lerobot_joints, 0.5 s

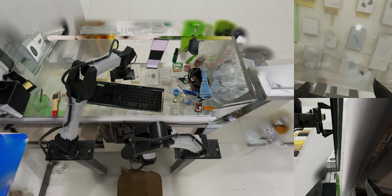R joints 95 139 40 78 76 109, 132 55 4, 94 32 -10, -9 -4 -100, 61. L joints -31 134 106 -56 -7 -40, 420 83 16, 18 5 -98, 17 -99 -2, 92. Camera -196 -37 890, 49 -2 -87, -1 -100 2
{"right_j1.pos": 95.3, "right_j2.pos": 139.1, "right_j3.pos": 40.2, "right_j4.pos": 78.0, "right_j5.pos": 75.7, "right_j6.pos": 109.4, "right_grip.pos": 67, "left_j1.pos": -30.9, "left_j2.pos": 133.7, "left_j3.pos": 106.2, "left_j4.pos": -55.8, "left_j5.pos": -7.2, "left_j6.pos": -40.2, "left_grip.pos": 100}

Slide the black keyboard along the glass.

{"right_j1.pos": 95.0, "right_j2.pos": 139.3, "right_j3.pos": 40.6, "right_j4.pos": 79.1, "right_j5.pos": 76.5, "right_j6.pos": 108.4, "right_grip.pos": 66, "left_j1.pos": -32.0, "left_j2.pos": 124.4, "left_j3.pos": 92.1, "left_j4.pos": -54.0, "left_j5.pos": -4.0, "left_j6.pos": -41.6, "left_grip.pos": 100}
